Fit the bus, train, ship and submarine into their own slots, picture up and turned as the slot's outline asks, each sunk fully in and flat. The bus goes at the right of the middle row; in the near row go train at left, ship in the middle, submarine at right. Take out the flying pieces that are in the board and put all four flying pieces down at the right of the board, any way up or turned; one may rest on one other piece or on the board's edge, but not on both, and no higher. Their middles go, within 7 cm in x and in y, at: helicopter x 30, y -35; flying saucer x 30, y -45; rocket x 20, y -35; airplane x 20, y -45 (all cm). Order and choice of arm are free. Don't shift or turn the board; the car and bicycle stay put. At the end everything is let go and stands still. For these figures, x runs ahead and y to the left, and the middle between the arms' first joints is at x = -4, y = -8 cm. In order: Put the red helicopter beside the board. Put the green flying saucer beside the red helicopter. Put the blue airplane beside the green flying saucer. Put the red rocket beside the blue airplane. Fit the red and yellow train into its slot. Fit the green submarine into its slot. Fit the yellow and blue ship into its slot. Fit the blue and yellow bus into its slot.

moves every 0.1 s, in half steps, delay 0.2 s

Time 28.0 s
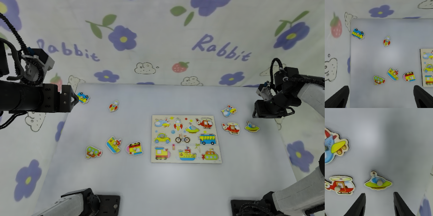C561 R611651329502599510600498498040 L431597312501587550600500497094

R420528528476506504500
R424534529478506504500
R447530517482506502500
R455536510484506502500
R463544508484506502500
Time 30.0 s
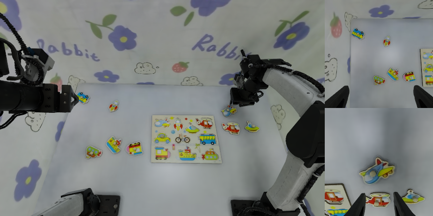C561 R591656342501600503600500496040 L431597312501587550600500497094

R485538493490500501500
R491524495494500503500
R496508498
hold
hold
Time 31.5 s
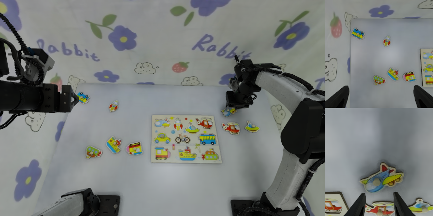C561 R589663342500600500600500496040 L431597312501587550600500497094

R490528505
R490522505
R490520503
R492520501
R494518499
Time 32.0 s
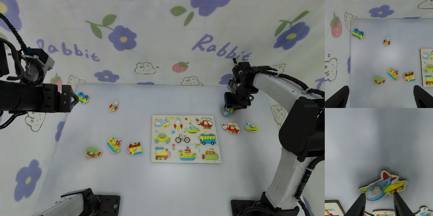C561 R589667343500600500600500496040 L431597312501587550600500497094

R494514499
R494512499
R494510499
R494510499
R494510499
R496506498
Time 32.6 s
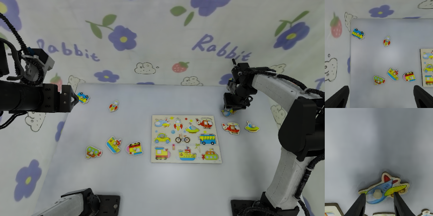C561 R588668343500600500600500496040 L431597312501587550600500497094

hold
hold
hold
R500498500500500500460
R500498500500500500460
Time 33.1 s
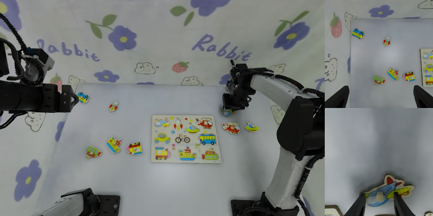C561 R588669342500600500600500497040 L431597312501587550600500497094

R500498500500500500482
R500498500500500500490
R500500500500500500490
R500500500500500500490
R500484504504500500490
R501470506506500499490
R499450510512500501490
R499428514518500500490
R506404501516500500490
R513380487514500501490
R526388457510500501490
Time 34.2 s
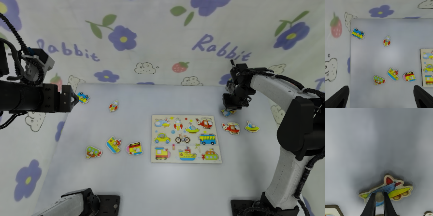C561 R588667343500600501600500497011 L431597312501587550600500497094

R538406434506500499490
R544432417
R554458408
R554470410498498498490
R550476415
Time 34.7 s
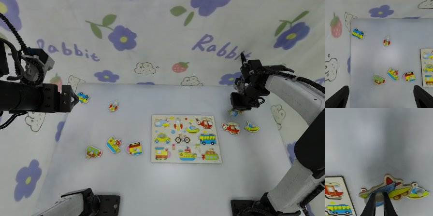C561 R592656332500600503600500495011 L431597312501587550600500497094

R535472448506496499490
R538474452508494499490
R539478450510494499490
R548484431508494499490
R538478452510496499490
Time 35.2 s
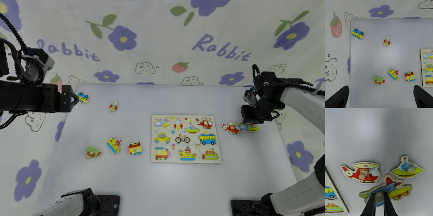C561 R598656318500600498600500495011 L431597312501587550600500497094

R536484458510494499490
R536496456510494499490
R540506438508494497490
R534498459508494497490
R528502475512494497490
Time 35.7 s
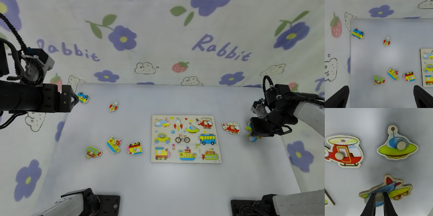C561 R605659303499600495600501494011 L431597312501587550600500497094

R525508488512494497490
R524516482510494497490
R523512488510496497490
R520502498512496495490
R517498506514496495490
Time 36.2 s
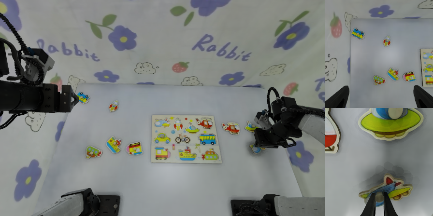C561 R608665296498600494600501495011 L431597312501587550600500497094

R515498509512496495490
R515500509512496495490
R515502507510496495490
R515504507510498495490
R515504505508498495490
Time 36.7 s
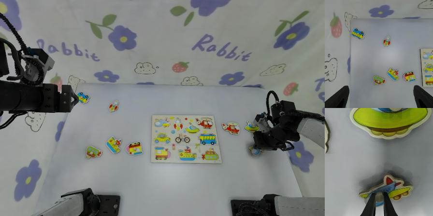C561 R609668295499600496600501496011 L431597312501587550600500497094

R515502505508498495490
R515498505506498497490
R515496505506498497490
R515496505506498497490
R513494505506498497490
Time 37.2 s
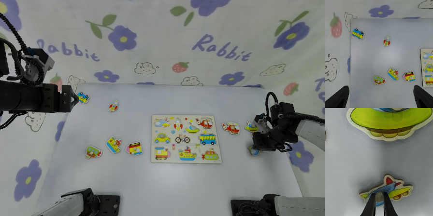C561 R609669296499600497600501496011 L431597312501587550600500497094

R512494503
R510494503
R506496501
R504496502
R502494502
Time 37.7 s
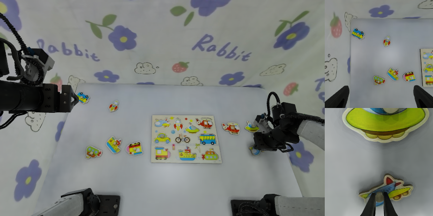C561 R610669296499600498600501497011 L431597312501587550600500497094

R502494502
R502494502
R500496502
hold
hold
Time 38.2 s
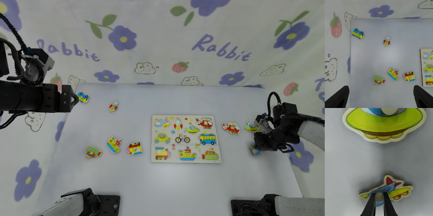C561 R610669296499600499600501497011 L431597312501587550600500497094

hold
R500498500500500500530 L504522516500500500490
R500498500500500500530 L509542531502502500490
R500492500500500500522 L513564547502502500485
R500484500 L515568557504502502490
R500482500 L512554561510500501494
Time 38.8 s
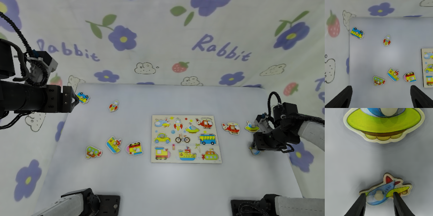C561 R610669296500600500600500497040 L431601313502588548600499497083

R498474498 L510554565512500501489
R498468498 L509560569510500503489
R498464498 L513568573508500503494
R498472496 L508550560508498503500
R497460494498500500500 L508550558508498501490
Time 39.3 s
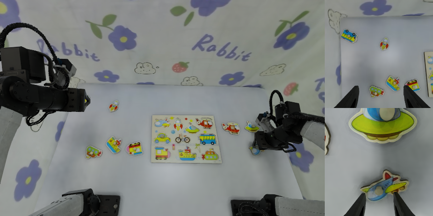C561 R611665297500600502600500497040 L435616323505587548600498493065

R497448494502500500500 L506552560510498501490
R498430496508502501500 L512568565508500501494
R498444496506502501500 L509558551506500501500
R497440494506502501514 L509556551506500503489
R495432494506500503514 L509556555510500503490
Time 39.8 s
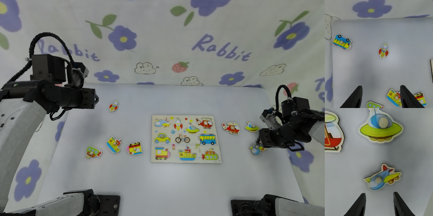C561 R611657298501600507600499497040 L437626331505587549600498492055

R496416498512500503507 L514570561508500503494
R496430500510500503500 L511560547
R492430499511500505514 L508560545506498501500
R490430499509500505514 L506560546508498501500
R490414503515500505508 L509576549508500501500
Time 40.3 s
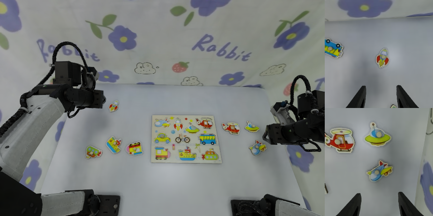C561 R612644299503599516600497496056 L439638338506586550600498491045

R490430503513500505500 L508564537
R490430503513500505514 L507556531506500501500
R488430505511500507514 L507548531508500501500
R491414511515500507507 L509560531508500501500
R491432509513500505500 L508554521
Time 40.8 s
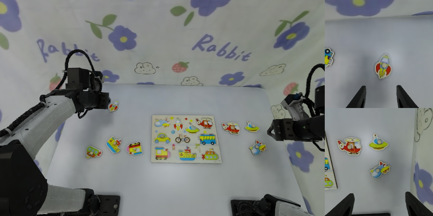C561 R611629299503597525600498496080 L440650345506585552599499490045

R491432509515500505513 L507548515
R489430509513500507513 L505538514
R487416515517500506508 L503542514
R489436515515500505500 L505538508
R489450513511502505500 L503528506
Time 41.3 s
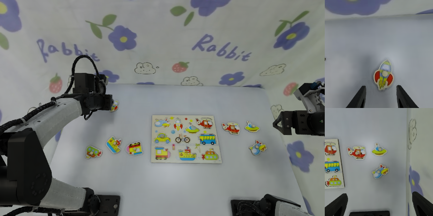C561 R611613302504593537600498496093 L441658347507584553599499489045

R489460511507502507500 L505514506
R490452517509502507500 L502512504
R490456519509502507500 L504514500
R490476517505500508500 L504514500
R490484517501500508500 L502514498
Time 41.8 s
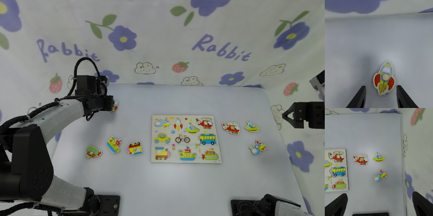C561 R610603304505589545600497495093 L441660348507584554599499489045

R492486517501500508500 L500512498
R492482521503500506500 L498506498
R492484519503500506500
R492484521503500506500
R492484521503502508500
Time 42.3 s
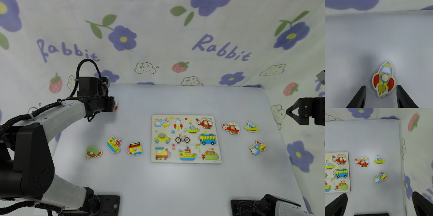C561 R610600304505588547600498495093 L441662348506584554600499490045

R492488519503500508500
R492494517501500506500
R492500517499500506500
R494500517499500506500
R494500517501500506500
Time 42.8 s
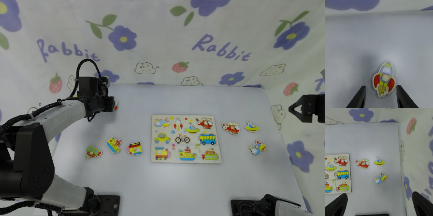C561 R610597305505588548600498494093 L441662348506584554600499490045

R494500517
R493500515
R495498513
R495496509
R496496504
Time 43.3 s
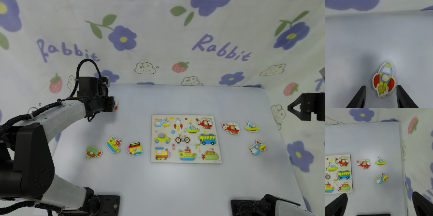C561 R610598306503588547600500494093 L441662348506584554600499490045

R498498504
hold
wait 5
L504512504
L507524507
L509530509
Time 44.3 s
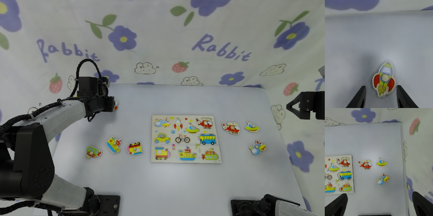C561 R609597307502588548600501494093 L441662348506584554600499490045

L507522509
L503514512
L501510514
L501512514
L503516512
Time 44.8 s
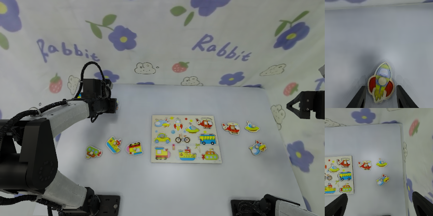C561 R609597307502587548600501494093 L443666348507585553599499489045

L503514512
L501512510
L499512508
L499508506
L499504506
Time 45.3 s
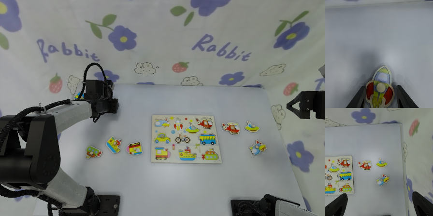C561 R609597307502587548600501494093 L444669349507585553599499489045

L499502506
L498502504
L498502504
L498502504
L498502502
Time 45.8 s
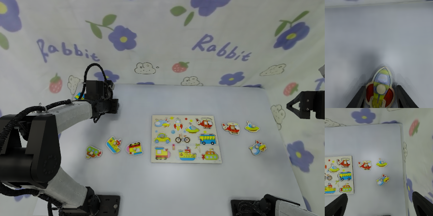C561 R609597307502587548600501494093 L444669349506584553599499489045

hold
hold
hold
L498502500500502500460
L500502500500502500460
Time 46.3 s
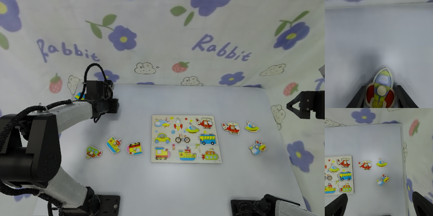C561 R609597307502587548600501494093 L444670350506584554600499490045

L500502498500502500477
L500502496498502500490
L500502496498502500490
L500502498498502500490
L500488500502502500490
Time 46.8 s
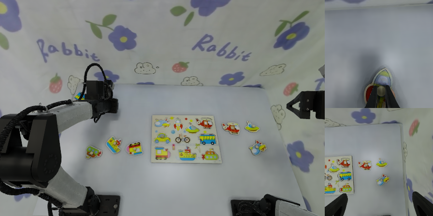C561 R609597307502587548600501494093 L443670350506584554600500490012

L498472504506502499490
L499452508512500501490
L499430512518502500490
L513404505518506500490
L528380499516510500490
L553390487512516501490
L575408481508520499490
L582426478506520499490
L584438476506518499490
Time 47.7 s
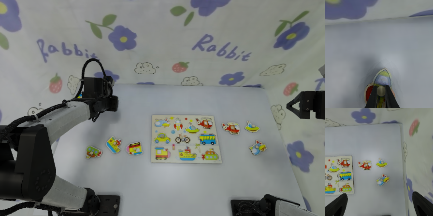C561 R609597307502588548600501494093 L450659348509581557599500484012

L582442476508516499490
L582442476510514497490
L553448485510506497490
L550454481508506497490
L556460477506506499490
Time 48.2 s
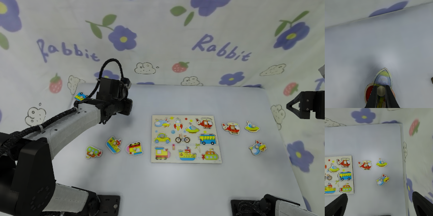C561 R609597307502588548600501494093 L468656343518582555595500469012

L573460469506510499490
L556460477506506497490
L552458479506504497490
L554456479508504497490
L570454475508508497490
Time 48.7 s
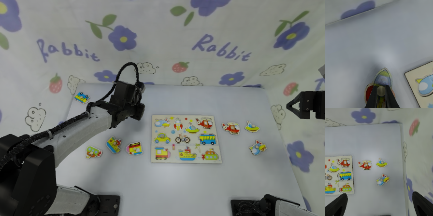C561 R609597307502588548600501494093 L480656338522583552592500461012

L559452482508506495490
L557450487508506495490
L561448490510504495490
L577446487510508495490
L565452490510506495490
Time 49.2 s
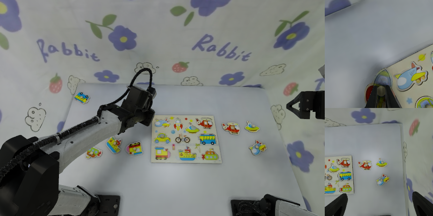C561 R609597307502588548600501494093 L492656331525584549589500454012

L562458492506506495490
L561468490504504498490
L579470484504508498490
L563472488504506498490
L561472488504506498490
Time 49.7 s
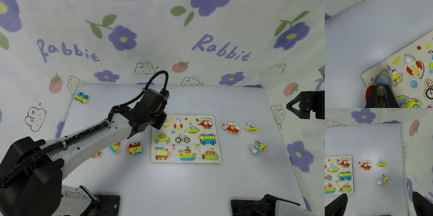C561 R609597307502588548600501494093 L505653326531582548584500446012

L563472488504506498490
L581470482504508498490
L565472486504506498490
L563472488502506498490
L563472488502506500490
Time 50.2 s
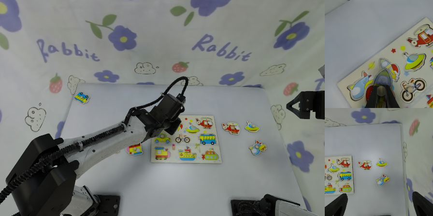C561 R609597307502588548600501494093 L521653320536582544578500437012

L581472482502508500490
L565474482502508498490
L563476482502506498490
L563476484502506498490
L580474480502510498490
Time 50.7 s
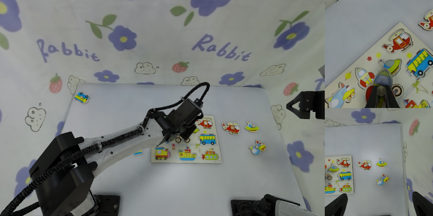C561 R609597307502588548600501494093 L533652315539583540572500431012

L565474482502508498490
L564474480502508498490
L565474482502508500490
L582474478502510500490
L564476480502508500490
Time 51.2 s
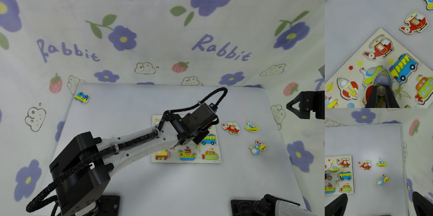C561 R609597307502588548600501494093 L544652311541583537567500426012

L560480478500508500490
L560482478500508500490
L580482476500510500490
L562482478500508500490
L562488474500510500490
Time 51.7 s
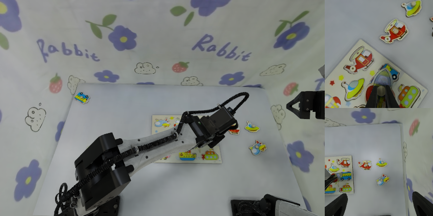C561 R609597307502588548600501494093 L558651307544583534561500420012

L560494474500512502490
L578496470500514500490
L560496474500512500490
L555508469498514502490
L555518471498516502490
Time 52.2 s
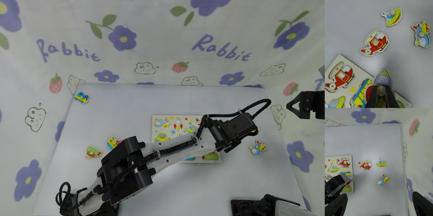C561 R609597307502588548600501494093 L574653301547583530554500416012

L568524473500516500490
L550518475498514500490
L534522475498514500490
L524520482498514500490
L527518487498514496490
